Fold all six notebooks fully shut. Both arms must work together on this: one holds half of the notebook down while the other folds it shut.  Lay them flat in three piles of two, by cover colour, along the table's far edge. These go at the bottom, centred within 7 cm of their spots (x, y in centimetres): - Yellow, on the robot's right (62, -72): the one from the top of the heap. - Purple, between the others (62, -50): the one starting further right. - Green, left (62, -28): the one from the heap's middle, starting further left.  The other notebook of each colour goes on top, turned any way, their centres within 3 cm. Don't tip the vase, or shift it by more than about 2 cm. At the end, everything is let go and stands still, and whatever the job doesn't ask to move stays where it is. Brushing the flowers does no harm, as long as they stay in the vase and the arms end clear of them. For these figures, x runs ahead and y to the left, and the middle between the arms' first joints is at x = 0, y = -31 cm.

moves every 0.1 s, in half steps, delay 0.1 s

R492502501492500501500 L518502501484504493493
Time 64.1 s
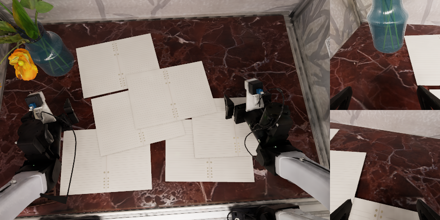C574 R563672314483544588597494522096 L409671302474544586596503528096

R482504503484498503500 L538504500469508486493
R455504513472498504500 L594504506446514473483
R429498522465498508500 L648504505426520463486
R402506524455500509500 L703528493403522454477
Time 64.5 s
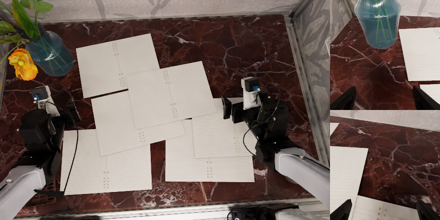C574 R557672316480552583597498525096 L421668307485560579598499519076

R395530517443504508500 L726558470381522450484
R405550508435508506500 L714588445369518454479
R418554501436510504500 L691590428366516460486
R448552493444512502500 L627570420386510467485
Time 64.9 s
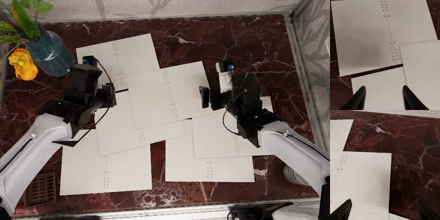C574 R538674321475569568596508527096 L459674313514591540598482506047

R469546488454512501500 L583548423403508474492
R491534483468510500500 L533524428433502484500
R497522486480506499500 L512508443456500491500
R497508490488504499500 L501500452472498496500
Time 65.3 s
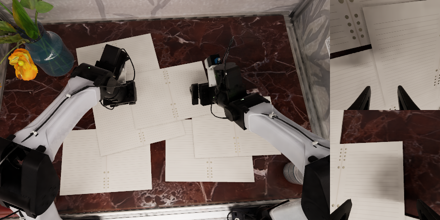C574 R535679320478580556597512521096 L470681307525597507596475509040

R494500498494502502500 L498496470482498497500
R492498501 L499494482488496497500
R492498503 L499494490492496498500
R492498503 L497496492494496500500
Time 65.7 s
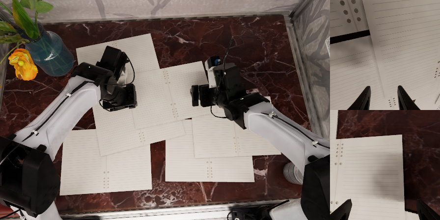C574 R535679319479582554597512519096 L471680304526597502596474511040

R496498504 L496498496
L496500498
hold
hold
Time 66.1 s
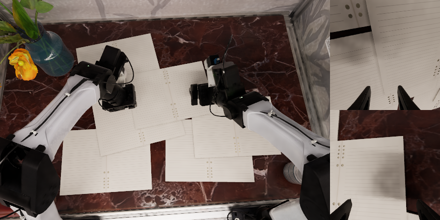C574 R534679320479582554597513519096 L470680303526597500596475512040

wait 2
R500510500 L504512504
R502522500 L507522508
R502532500 L511536511
R502536500 L515546513502502500500
R502534498 L515538511
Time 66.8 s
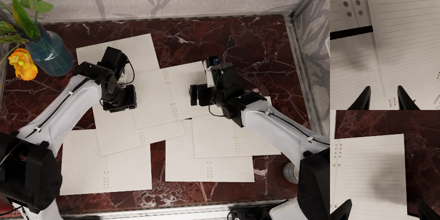C574 R534682320479582553597513519096 L470684304525597499596475513040

R504528496 L511530509
R502522498 L508522502
R502518498 L506524498
R502518496 L504526492
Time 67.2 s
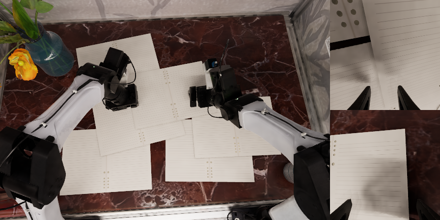C574 R534685320479582553597513519096 L471686306526597501596474513040

R504520494 L503528490
R504518494 L503524490
R504518494 L502522492
R504516494 L502520492
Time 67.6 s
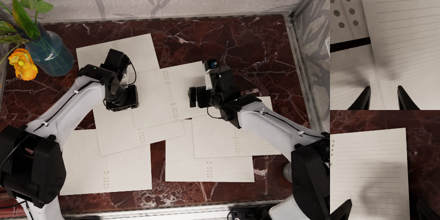C574 R534686320479582554597513519096 L471688306526597501596474513040

R504514494 L503518490
R504512494 L503518490
R504510494 L503516488
R504510492 L503516488
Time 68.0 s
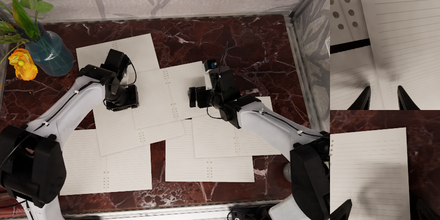C574 R534687320479582554597513519096 L471688306526597501596474513040

R504510492 L503514490
R504510494 L504508494
R502504496 L504508496
R502504496 L504508496
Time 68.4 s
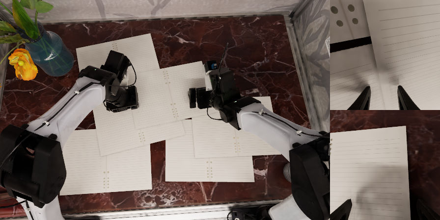C574 R534688320478581555597513519096 L471689305526597501596474513040

R502504494 L504508496
R502504494 L502508496
R500504494 L502508496
R500506494 L502508496
R502504494 L504508496
R502504494 L502508496
R502504494 L502508496
R502504494 L502508496
R502504496496500502470 L502508496
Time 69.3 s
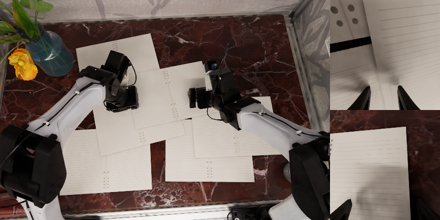C574 R534688320478581555597513519096 L471689305526597501596475513040

R500504498496500506470 L502506496
R498504498495500510460 L502508496
R496504502497500512472 L502508496
R488504499497498514468 L502508496
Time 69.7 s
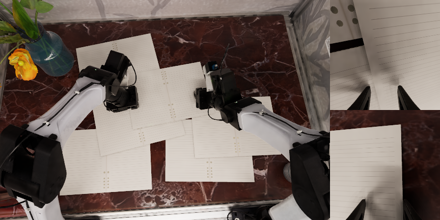C574 R535688320478582553597514519041 L471689305526597501596475513040

R480504499497498514481 L502508496
R472502498499498512490 L504506496
R462502496499494510500 L504508496
R462502496499494510500 L508504497496502502500
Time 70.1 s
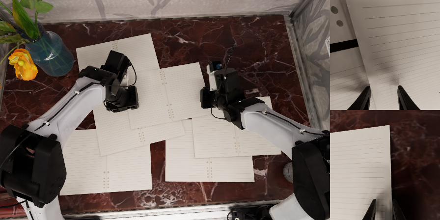C574 R537689320478581554597516515024 L471689305526597501596475513040

R462502496499492510500 L514502499494500504500
R464502496499492508500 L518498501494500504500
R464504496499492508500 L522494501494500502500
R466504496499492508500 L524484502
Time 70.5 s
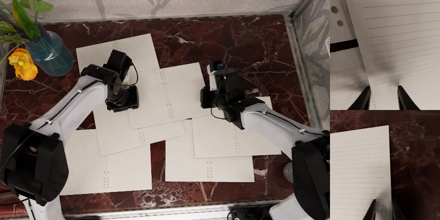C574 R537689320478581554598517515024 L471689305522597499597478514040

R468506496499492508500 L526476502
R468504496499492508500 L527460514506502494500
R470504496499490508500 L529444524514502493500
R470504496499492508500 L532436538529504492500
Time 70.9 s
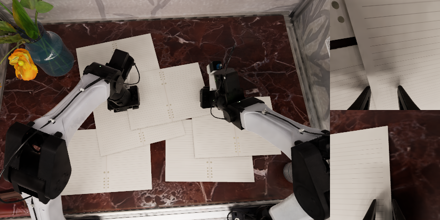C574 R537689320478581554597517515023 L471689304519598497597481515040

R472504494499492508500 L533430550541504491500
R474504494498492508500 L535428548543506489500
R476504493498492506500 L539422547545506485500
R478504493498492506500 L541418551549508483500
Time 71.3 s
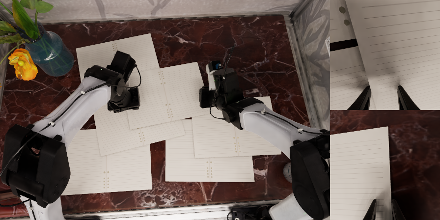C574 R536689321477580555597517515023 L470688305516599503598484513040

R481504491496492506500 L545416551551510483500
R483504491496494506500 L549416551555512481500
R485504491496494506500 L551414549555514481500
R485506491496494504500 L553412547557514480500
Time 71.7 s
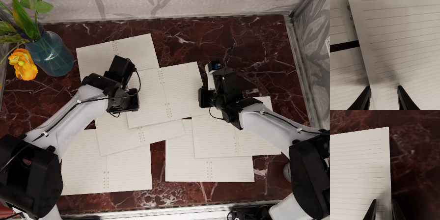C574 R535689321476580555597518516023 L469687305514598515598484510040

R485504491496494504500 L555410548557516480500
R487504491496494504500 L555410546557518480500
R487506489496494504500 L557408546557518480500
R487506489496494504500 L559408544558520478500
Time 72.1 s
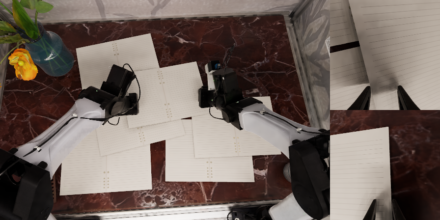C574 R535689321476580555597518516023 L469685305515595528599483505040

R487504489496494504500 L559406544558520478500
R487504491496494504500 L557408542556516477500
R487506489496494504500 L556408540554512477500
R487506489496494504500 L552410537552500475500
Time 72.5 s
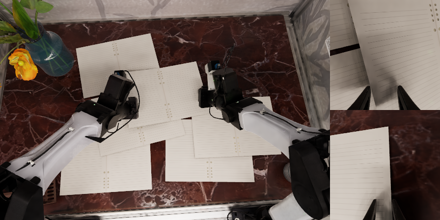C574 R535689321476580555597518516023 L469684305516590541599483500040

R487504491496494504500 L550410537548490473500
R487504489496494504500 L550410539546484473500
R489504489496496504500 L548410539546482473500
R489506489496496504500 L548414535542482473500
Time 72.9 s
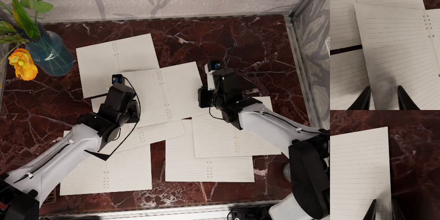C574 R535689321476580555597518517023 L470683304512585552598482506040

R489506489496496504500 L550418529540484472500
R491506489496496502500 L548418527532482468500
R493504490496496502500 L547422525526482464500
R495504492496496502500 L548418527524482461500
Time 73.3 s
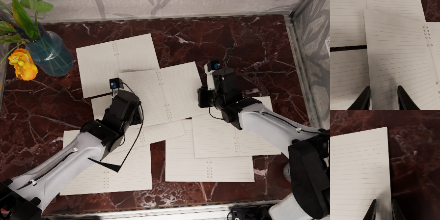C574 R534689321475580555597519517023 L470682304508581559596479516040

R497504492496496502500 L546418527524484463500
R501504492496496502500 L551438523518494469500
R502504492496496502500 L555458517512504473500
R502504492496496502500 L553460517511508477500
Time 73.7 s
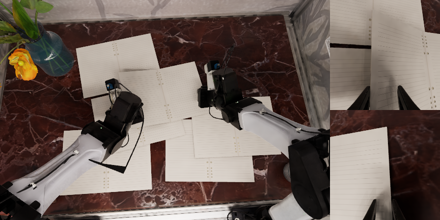C574 R534689321475580555597519517023 L471680304506579561593473525040

R502504492496496502500 L553460517511510477500
R502504492496496502500 L553458517511510479500
R502504492496496502500 L553460517511510479500
R502504492496496502500 L553458517511510479500
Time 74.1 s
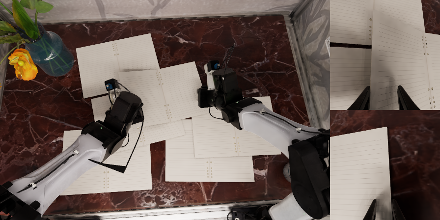C574 R534689321474580555597519517023 L471680304506579561593473525040

R502504492 L553458517511510479500
R502504492 L551460517511510479500
R506504494 L539462518511508485500
R512506499498504494500 L507472518508500493500
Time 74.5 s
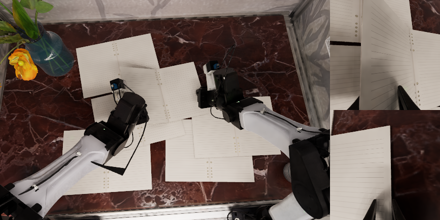C574 R533689321470579553595522520023 L477678304515577562592466521040

R512506497498504494500 L505476516508500495500
R512506497498504494500 L505478516508500495500
R512506497498504496500 L505478516508500495500
R512504497498504496500 L505476516508500495500
R510504497498504496500 L505478516508500495500
R510504497498504496500 L505478516508500495500
R510504497498504496500 L503478516508500495500
R510504497498504496500 L503478516508500495500
R510504497498504496500 L505478516508500495500
R510504497498504496500 L505478516508500495500
R512504499498504496500 L485454513515490477500
R512504499498504496500 L465430512521478459500
R512504497498504496500 L467430510521474457500
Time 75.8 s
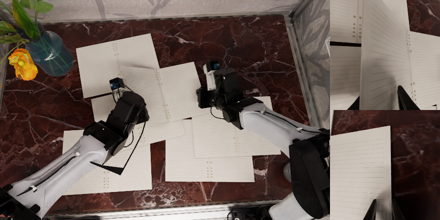C574 R533689321470579553595522520023 L479675305523573564588456519040

R512504499498504494500 L463448508512470469500
R512504497498504494500 L465472512503472478500
R512504499498504496500 L464492506497474484500
R512504499498504496500 L464494504499480484500
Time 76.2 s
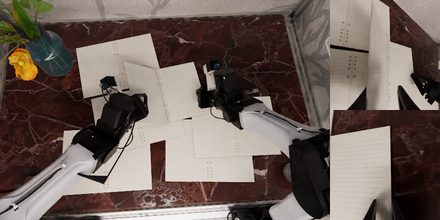C574 R533689321471579553595522520023 L481667306532564570575438522040

R510502499 L464492504501484484500
R510502499 L466492502499490484500
R510502499 L470490502497494482500
R510502499 L474496500497502482500
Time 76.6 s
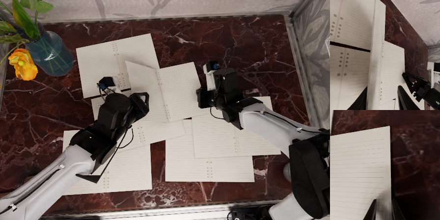C574 R533689320471579553596522520023 L484665306540560570567429522040

R508502499 L476500498497508482500
R506502500498502498504 L474518496495516486500
R506502500 L474532494493522488500
R506500502500502496511 L468544492490522493484
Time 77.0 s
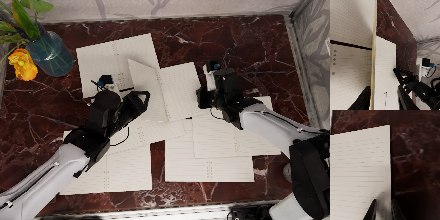C574 R533689320471580553596522520025 L485663306555553564558420517040

R508500502500502496509 L465556490490524501484
R510498505500502494515 L459560485485522509477
R508498504500502494511 L455560485481520515485
R508498504501502492514 L452554491481514517482
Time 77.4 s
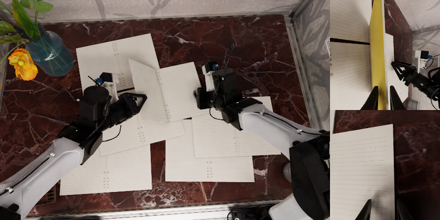C574 R532688319471580552596521521043 L483668305565553554557418512010

R508498506502502492510 L454544497481508517490
R506476506502502494511 L470528498489504513500
R502452506502500496507 L486514495495502510500
R502454506 L484516495495498510500
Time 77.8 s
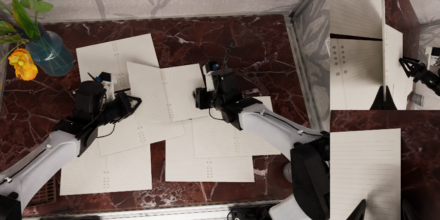C574 R534688318476583550597517519057 L481671305566558547559421514002

R497456516506500500500 L480518497495496510500
R490454529514500505500 L476518500495496510498
R486454535518500507500 L472518502497494512498
R484454537519498509500 L472518502497494512498
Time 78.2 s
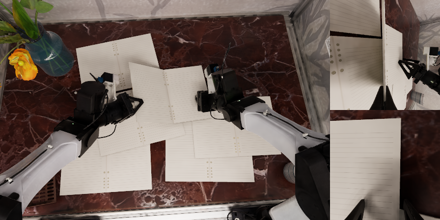C574 R536688315479586546597515517057 L482671304567558546559421513002

R484454537519498509500 L472518502497494512498
R484454537519498509500 L474516502497494510498
R482454535517498509500 L478512505498494508498
R482456535517498509500 L480508507500494506498
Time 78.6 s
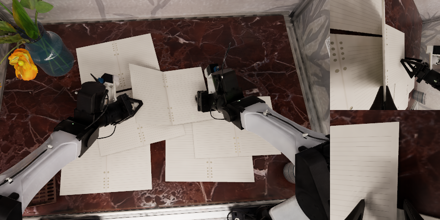C574 R536688315478586547597515517057 L481672304566560545561422513002

R484460533518498507500 L484506505498494506498
R489472523514498505500 L488506503498494504498
R493486516508500502500 L492506501498494502498
R498496508 L492506501
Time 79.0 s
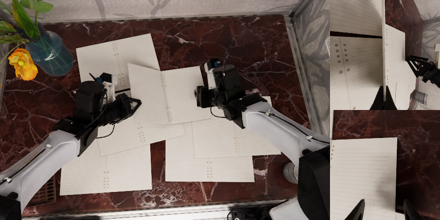C574 R534683319476582552597516519058 L480672304565560546562423513002

R498498504 L492506501
L492506501
L494506500
L494506500
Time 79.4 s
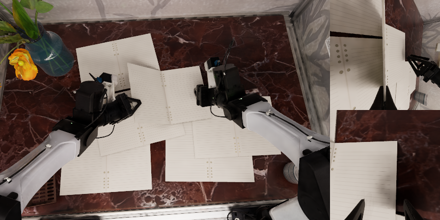C574 R534682320476581553597516519058 L480672304565560546562423513002

L494506500
L496506498
L496506496
R502504498 L496506496
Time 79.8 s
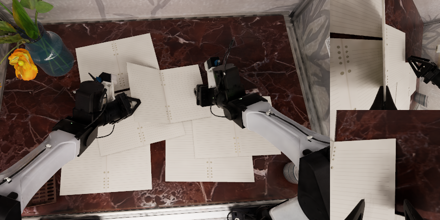C574 R534682320476581553597516519058 L480672305564560547562423514002

R502504498 L498506496
R500504498 L498506496
R500504498 L498506496
R500504498 L498504496
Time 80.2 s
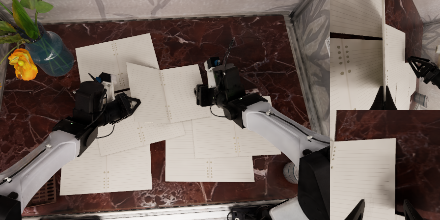C574 R534682320476581553597516519058 L480672305564560547562423514002

R520482497513482485500 L493506488486500501498
R540462497528464468500 L487506481476500500498
R539432480549448451500 L485500479466500500498
R534410468566440440500 L487498479456500497498
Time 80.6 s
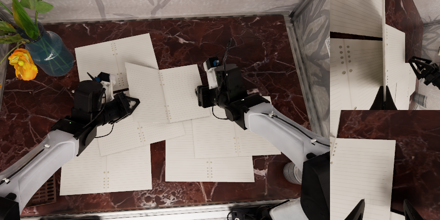C574 R537678319476578558595505532058 L478671305564562546562423517002

R526408443573436424500 L493492480452502495498
R521414427578436413500 L497488480448502493498
R512430411578440401500 L501488484450502491498
R510440404581446395500 L502486492453502489498
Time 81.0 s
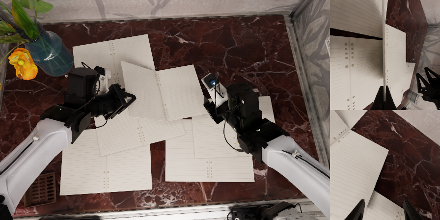C574 R540663307479560577572457554058 L476665306564567537560426531002

R499452416579456397496 L504488498459502489498
R492462429578464403500 L506488504467502490498
R485484459570470414500 L514494507478504493498
R479504479563476424500 L521498511490506495498
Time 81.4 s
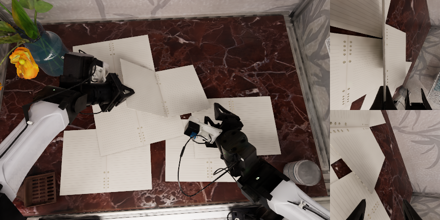C574 R535659292477539589525414544055 L476662309565570529558429540002

R486536505540484438500 L520504507494506496498
R491562515519490451500 L520504505496506496499
R499540516510496471500 L520506501496506496498
R503514508509498487500 L520506501496506496498
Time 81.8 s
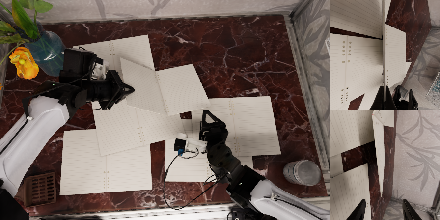C574 R532669292479536591494407536055 L476661310565570529558429541002

R504492504510500497500 L520506501496506496498
R506496500506500498500 L520506501496506496498
R508504499 L518506499496506496498
R510510497 L514506495496506496498
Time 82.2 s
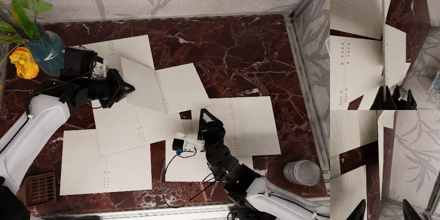C574 R531666293478532592494405532055 L476662311566570529557429541002

R510510497 L510502493496504496498
R510510497 L509504491
R506506498 L507504490
R504506500 L507504490
